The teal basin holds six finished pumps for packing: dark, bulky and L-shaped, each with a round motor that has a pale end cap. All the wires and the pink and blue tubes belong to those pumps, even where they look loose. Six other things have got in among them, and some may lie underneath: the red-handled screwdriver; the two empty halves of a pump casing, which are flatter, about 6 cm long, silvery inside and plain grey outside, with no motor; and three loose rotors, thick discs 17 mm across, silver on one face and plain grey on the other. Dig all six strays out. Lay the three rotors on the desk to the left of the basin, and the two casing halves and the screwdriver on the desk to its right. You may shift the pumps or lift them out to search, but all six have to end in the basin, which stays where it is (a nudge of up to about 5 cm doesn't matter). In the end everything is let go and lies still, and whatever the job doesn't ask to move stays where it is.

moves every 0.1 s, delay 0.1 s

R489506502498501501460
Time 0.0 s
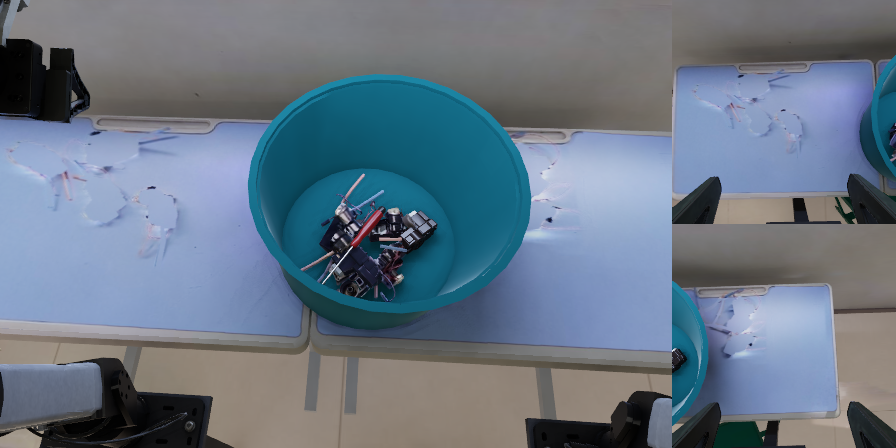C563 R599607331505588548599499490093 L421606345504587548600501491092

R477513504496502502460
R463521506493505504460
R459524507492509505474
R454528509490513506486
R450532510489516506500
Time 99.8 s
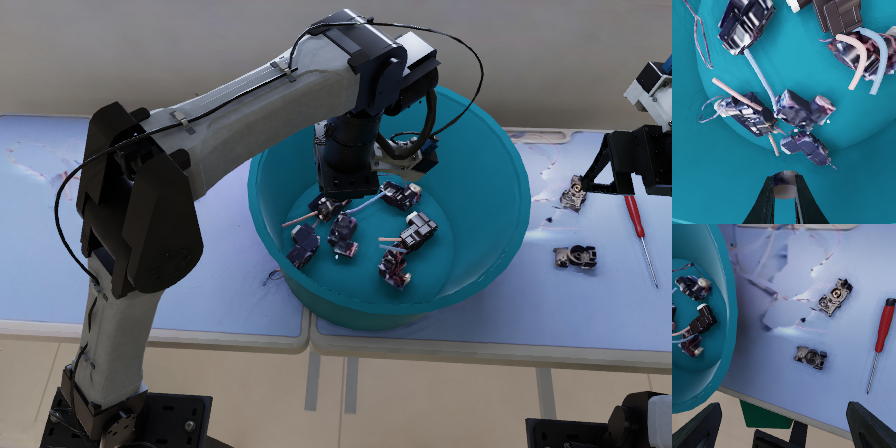C563 R580639332472594521596527510091 L494652342488599502518504402016

L458479497499467490490
L463483496499472491490
L477487495499482493490
L489490494500489495490
L498493493500495496490
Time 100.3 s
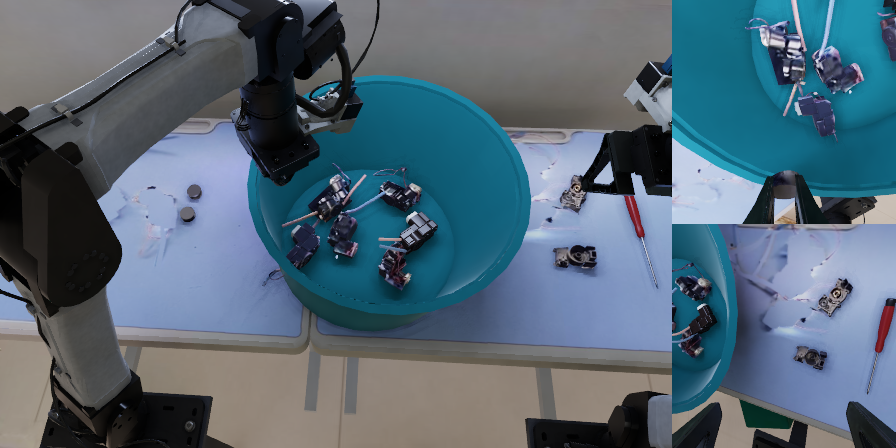C563 R580639332472594521596527510091 L479646344497600500553501415016

L499495493500497497490
L499494494500498497490
L499494494500498498490
L499494495
L499496497
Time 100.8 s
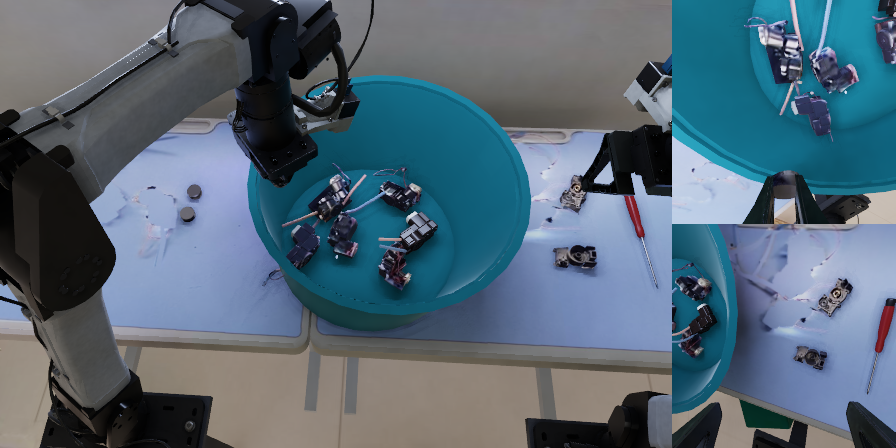C563 R580639332472594521596527510091 L479645342499600499555500416016

L499499497
L499500498
hold
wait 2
L488500497500498500490
L476499495499496501490
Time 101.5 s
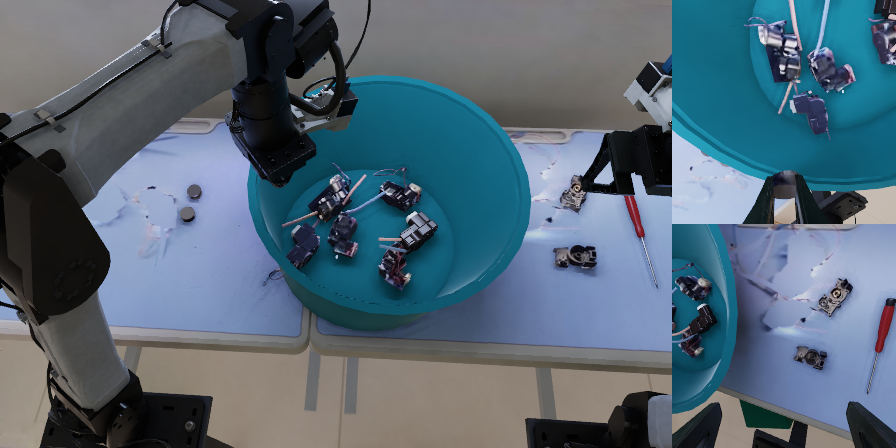C563 R580639332472594521596527510091 L478644342500600499555499417016

L463498492499494501490
L456496492499493501490
L449497488498492502490
L444498487498491502490
L441507486497490503490
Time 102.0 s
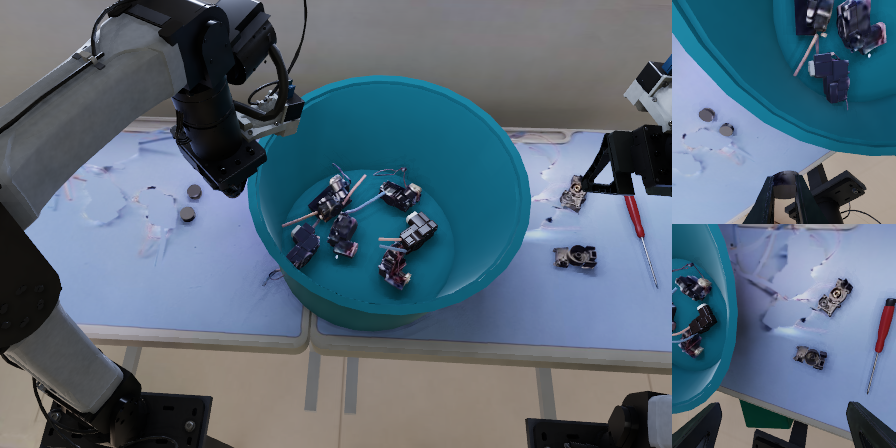C563 R580639332472594521596527510091 L461643337499600497566499425016

L441515486497490504490
L451533488497491505490
L460546492497491505490
L473554494496492506490
L481556496496492506490
